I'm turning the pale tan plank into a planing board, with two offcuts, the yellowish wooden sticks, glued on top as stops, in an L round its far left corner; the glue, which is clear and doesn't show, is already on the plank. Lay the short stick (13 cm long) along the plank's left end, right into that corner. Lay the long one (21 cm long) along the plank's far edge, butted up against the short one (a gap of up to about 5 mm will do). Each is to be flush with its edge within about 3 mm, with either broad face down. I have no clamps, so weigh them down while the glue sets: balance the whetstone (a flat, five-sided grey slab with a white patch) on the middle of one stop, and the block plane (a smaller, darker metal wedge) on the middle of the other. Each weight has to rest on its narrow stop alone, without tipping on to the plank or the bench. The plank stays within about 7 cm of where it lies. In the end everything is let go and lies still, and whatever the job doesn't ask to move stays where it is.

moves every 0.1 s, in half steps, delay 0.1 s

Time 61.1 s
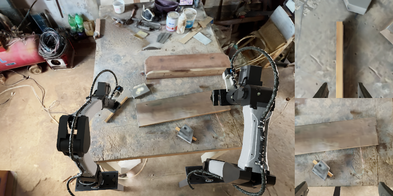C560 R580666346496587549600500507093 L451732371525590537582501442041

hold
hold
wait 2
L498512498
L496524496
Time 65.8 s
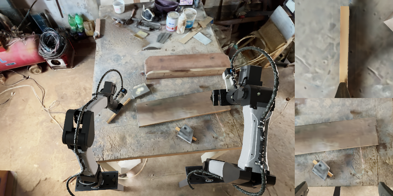C560 R580666346496587549600500507093 L453739369517595525580501441000

L502518498494504501500
L502516498
L502516498
L502516498
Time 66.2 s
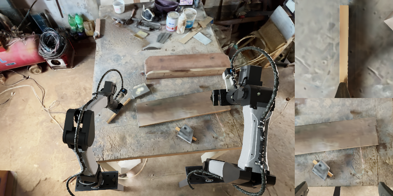C560 R580666346496587549600500507093 L453739369517596524580501440000

L502506498
L502496498
L500486498505502508500
L498476500511500515500
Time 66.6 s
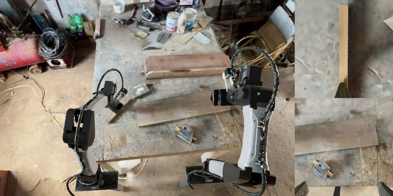C560 R580666346496587549600500507093 L453739370517596523580500439000

L492472505527500536500
L487468507541500550500
L477470514554498565500
L466472525563494574500
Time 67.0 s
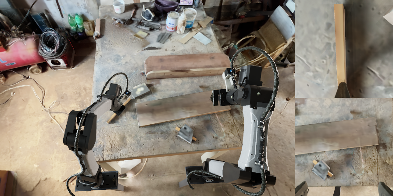C560 R580666346496587549600500507093 L454739368503595532575519437000

L459474536569492576500
L455476538569490574500
L457482536562490562500
L457486532553488553500
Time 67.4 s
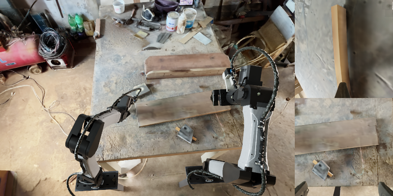C560 R580666346496587549600500507093 L453739370474578557558560446000

L466492523540490538500
L471498515528490525500
L478502506517492514500
L482506500511494507500
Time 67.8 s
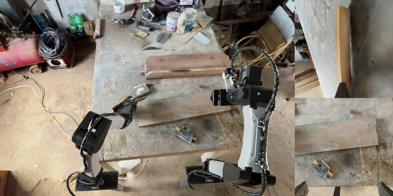C560 R580666346496587549600500507093 L450739374459559570546579460000

L487508495504496504500
L489510493
L489510493
L491510491
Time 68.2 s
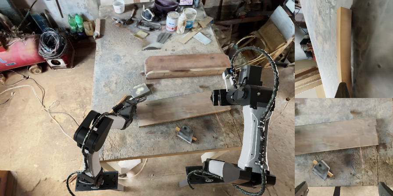C560 R580666346496587549600500507093 L450739375457555571545582464000

L491510491
L491510491
L491510491
L491510491
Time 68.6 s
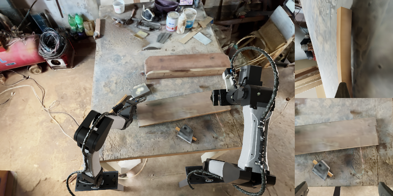C560 R580666346496587549600500507093 L450739375457555572545582464000

L491510491
L493510491
L493510491
L493510491
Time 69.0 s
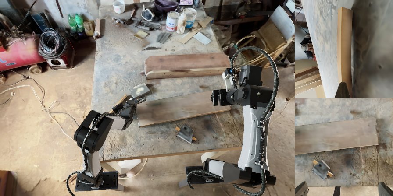C560 R580666346496587549600500507093 L450739375457554572545582465000

L493510491
L493508491
L493508491
L503490506
L514476519512502495500
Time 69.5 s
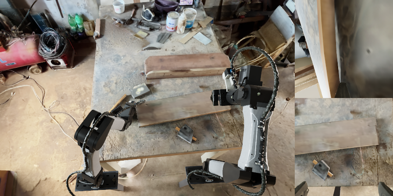C560 R580666346496587549600500507093 L447743371454558568543581460000

L514476519512502495500
L512478519512502495500
L512478519512502495500
L512478519510502495500
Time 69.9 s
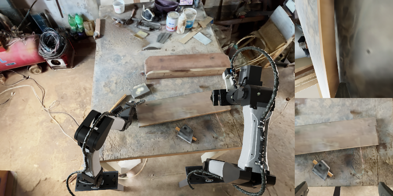C560 R580666346496587549600500507093 L447743371455558568543581460000

L509480515510500497500
L507480513508500497500
L505484510506500499500
L501488506
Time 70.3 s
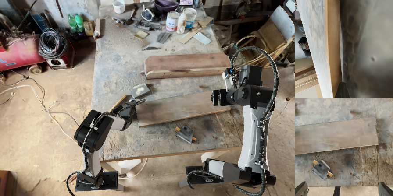C560 R580666346496587549600500507093 L448742373456557570545581462000

L500490502
L500492502
L498494500
hold
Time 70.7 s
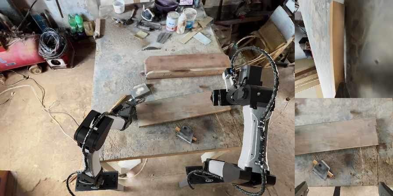C560 R580666346496587549600500507093 L448741374456556571545581463000

hold
hold
hold
hold
hold
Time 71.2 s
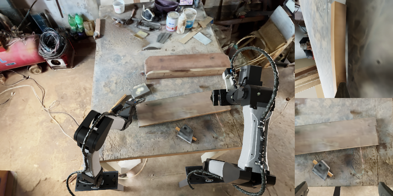C560 R580666346496587549600500507093 L448741374456555571545582464000

hold
L502492498
L502484498
L502478498
L500478498
L494486501
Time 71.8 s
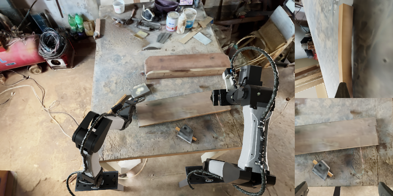C560 R580666346496587549600500507093 L448737374456555571545582465000

L486496503
L484504505
L483510508
L487514507
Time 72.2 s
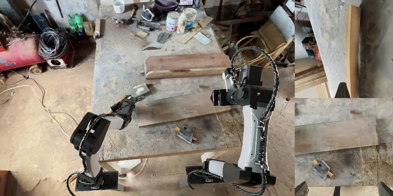C560 R580666346496587549600500507093 L447735374455554571544583465000

L495518507
L503522506
L504526504
L502530502496502496500
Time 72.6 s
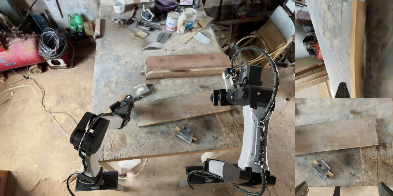C560 R580666346496587549600500507093 L446735375454553571544583466000

L502536500494502497500
L504538498494502497500
L508538495494502497500
L511534491494502497500
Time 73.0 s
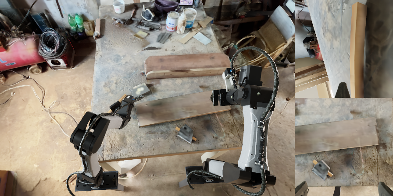C560 R580666346496587549600500507093 L446735376455553572544583466000

L515532489494502497500
L515532485494502497500
L518534482494502499500
L516534478492500499500
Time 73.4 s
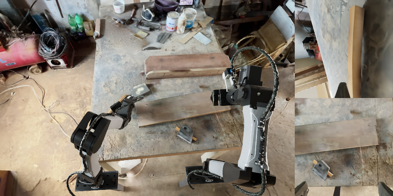C560 R580666346496587549600500507093 L447735375456553572545583466000

L514534477492498499500
L510532475492498501500
L508528475492498501500
L506518475492498503500
